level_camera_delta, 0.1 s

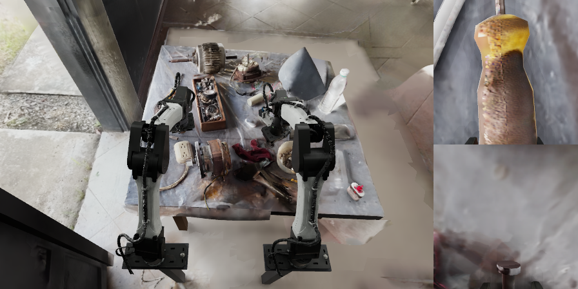R 220 879 598, -6 99 10, 90 0 44, 28. L -157 866 657, -10 93 37, 98 3 20, 37. Camera 884, -1 83 55, 100 1 0

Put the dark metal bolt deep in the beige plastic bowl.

R499502498499500500499 L503504498499501498463
